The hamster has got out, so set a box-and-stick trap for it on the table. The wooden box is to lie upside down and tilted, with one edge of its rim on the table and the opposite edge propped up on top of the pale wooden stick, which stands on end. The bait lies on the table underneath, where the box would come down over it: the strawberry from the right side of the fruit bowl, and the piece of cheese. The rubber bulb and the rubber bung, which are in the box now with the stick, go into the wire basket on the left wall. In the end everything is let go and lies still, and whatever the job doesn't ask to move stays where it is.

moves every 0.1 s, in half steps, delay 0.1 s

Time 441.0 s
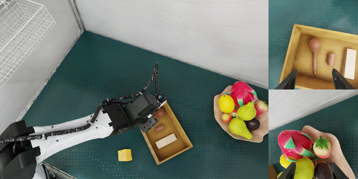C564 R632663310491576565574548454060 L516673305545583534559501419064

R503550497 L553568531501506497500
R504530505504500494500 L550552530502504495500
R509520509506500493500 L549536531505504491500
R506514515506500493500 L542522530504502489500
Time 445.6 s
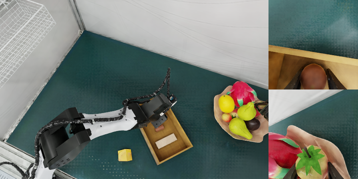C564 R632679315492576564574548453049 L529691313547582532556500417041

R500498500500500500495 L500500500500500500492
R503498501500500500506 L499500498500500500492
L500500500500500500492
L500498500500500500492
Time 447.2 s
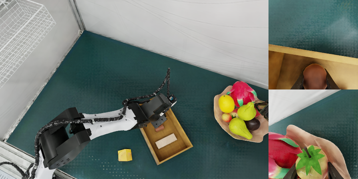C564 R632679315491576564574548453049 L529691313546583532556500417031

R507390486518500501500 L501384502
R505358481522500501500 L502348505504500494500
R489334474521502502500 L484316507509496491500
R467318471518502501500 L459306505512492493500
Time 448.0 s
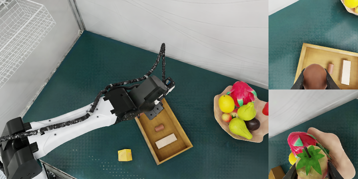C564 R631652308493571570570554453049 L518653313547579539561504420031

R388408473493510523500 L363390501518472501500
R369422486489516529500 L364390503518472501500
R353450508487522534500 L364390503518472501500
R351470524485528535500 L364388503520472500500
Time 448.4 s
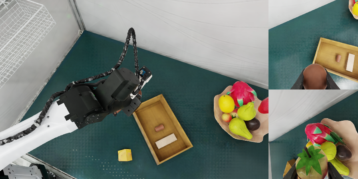C564 R616640306488572568561559448049 L498634313543574552570510429031

R357500541482532539500 L363390501520472500500
R367518554482536539500 L363390501518472501500
R376530561484540538500 L365384501520474500500
R382544570484542538500 L367376502522474499500
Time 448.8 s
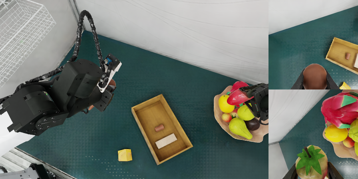C564 R591641315481576562543563436049 L477618314535569564579515440031

R383558578482542539500 L368372497523476498500
R387568585482542539500 L367372495522476499500
R386564588482542539500 L367376495522476499500
R386546589488544536500 L368380493520478500500
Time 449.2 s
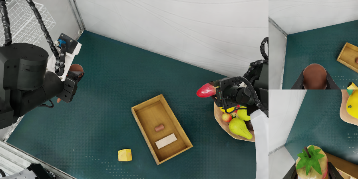C564 R569653326475580555520560422049 L456599315527560575587518454031

R394534586491542534500 L369390495518480501500
R398536580492538532500 L371396496517482499500
R428548560493532525500 L371412505514486498500
R454564540493526518500 L376428516514488498500
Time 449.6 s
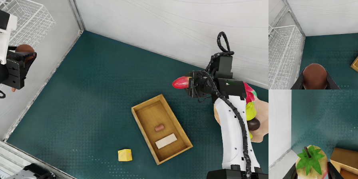C564 R549663339470579554497555417049 L431580316513551585594521473031

R482566519496518511500 L381454533509494496500
R498566514502512505500 L389470545508500494500
R503562512504508500500 L392488558508504492500
R506540513508506499500 L397498565509506490500
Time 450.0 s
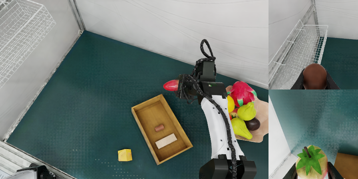C564 R544677341469581550487548414049 L404575321498549587598519491031

R506514519514504498500 L421532563497510488500
R505512517514502496500 L436560559484510489500
R505512511510502498500 L474592540468514488500
R505506511509502496500 L496618521455514487500
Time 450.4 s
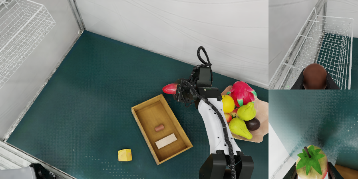C564 R544684341469580552485550414049 L387585330499558582599511493031

R506506508507502497500 L511622506451512489500
R504510505505502498500 L514620498451510489500
R505510502 L512594497460506494500
R504506500 L510572498469504494500
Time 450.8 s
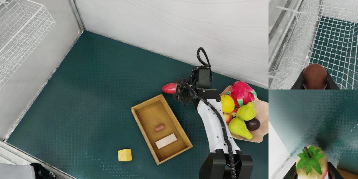C564 R544685342469579554485552416049 L387603331507576565599502487031

R504502500 L507540497481504497500
R504502500 L505522498491502500500
R504502500 L506510499
R504504498 L507508501
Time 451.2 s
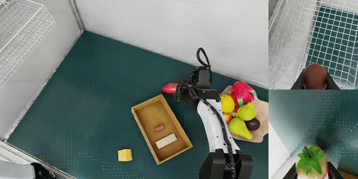C564 R544686343469578554485552416049 L387610331509582557599499486031

L507500501
R504496500 L507500501
R504494500 L505498502
R503494501
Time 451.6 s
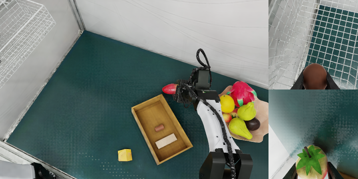C564 R544687342469578554485552416049 L388611331509582557599499486031

R503494501
R503494501
R503494501
R500494500 L500498500500500500524
R500492500 L500498500500500500524
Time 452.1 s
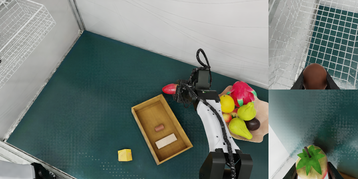C564 R544687342469578554485552416048 L388611331509582556599499485035

R502492499 L500474500510500498514
R503492501 L501450502521498497500
R503492501501500497515 L502404504539496494500
R503492501501500497515 L502360504558496492500
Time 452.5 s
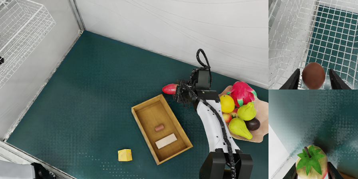C564 R544687342470578554485552416051 L388609331509581558599499485054

R502492499501500497509 L514326498570494491500
R500492500 L533314494577496490500
R502478495 L579344481561504490500
R503462492 L612378470546508491500
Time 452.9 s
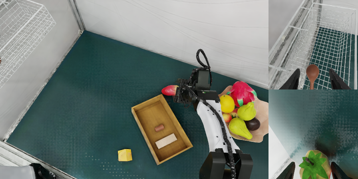C564 R545687342471579554485552416063 L390588330508560579599501489054

R505438482 L642426461525514493500
R508414474 L642466455511512495500
R509376457501496497500 L624510450499510498500
R515352441500492496500 L610538452492508501500
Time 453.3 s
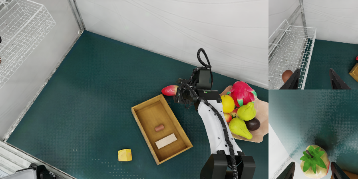C564 R545683340471580553485551415063 L416577322521549585597501475054

R503378398484480488500 L594564450490510507500
R489416361469468479500 L583576450491514510500
R472468333452458471495 L568594450492518512500
R468504319444454468495 L561598455496522511500
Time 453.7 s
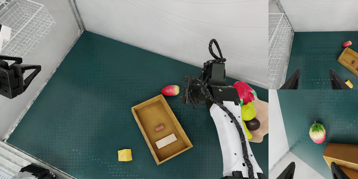C564 R547664329472583548495549413062 L436590310532559575591503459054

R458530311439450466494 L558604457497526512505
R455536310439450466500 L558604459498530510505
R465530325446454467500 L563604459498534510500
R474522343453458468500 L565606458498536510500
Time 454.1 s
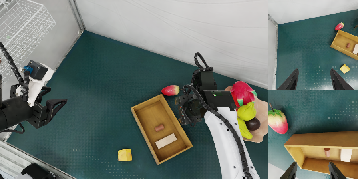C564 R540668304479596518521522405055 L446611298540568562581505442058

R486512375463466475500 L569608459496538511500
R493508400471474480500 L571610458496538511500
R500500435481484487500 L570612456496538511505
R504494455486490493500 L572612455497540508505
